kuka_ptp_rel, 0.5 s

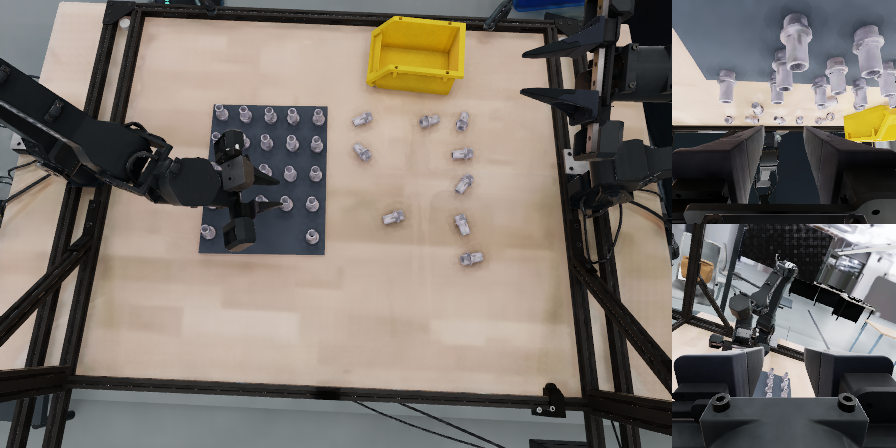R joints 0 27 43 -20 1 160, 6 -213 358, 2 100 -8, 94 1 35, 35. L joints -20 82 31 8 -26 -20, -52 106 85, 18 -78 -60, 98 21 3, 34. Camera -296 -3 768, 28 0 -96, 4 -100 1

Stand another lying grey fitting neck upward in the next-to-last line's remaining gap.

R: GRIP(35.2)
L: PTP_REL {A1 2.21, A2 20.43, A3 20.45, A4 1.20, A5 -0.80, A6 -0.69}
L: GRIP(35.3)
